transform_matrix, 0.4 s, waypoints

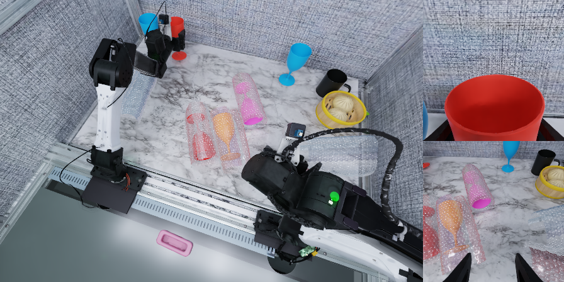R 160 -185 219, 80 10 -59, 10 -99 -3, 50. L 650 330 134, 100 4 0, 4 -100 0, 79. Camera -91 -80 710, 41 13 -90, 30 -95 0
right matrix: 0.588 0.096 0.803 0.160 0.030 -0.995 0.097 -0.185 0.808 -0.032 -0.588 0.219; gripper: 0.050
left matrix: -0.004 0.041 0.999 0.650 0.003 -0.999 0.041 0.330 1.000 0.003 0.004 0.134; gripper: 0.079

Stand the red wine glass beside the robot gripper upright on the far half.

right matrix: 0.551 0.149 0.821 0.148 0.075 -0.989 0.130 -0.144 0.831 -0.010 -0.556 0.193
left matrix: 0.012 0.040 0.999 0.647 0.003 -0.999 0.040 0.329 1.000 0.002 -0.012 0.126; gripper: 0.093
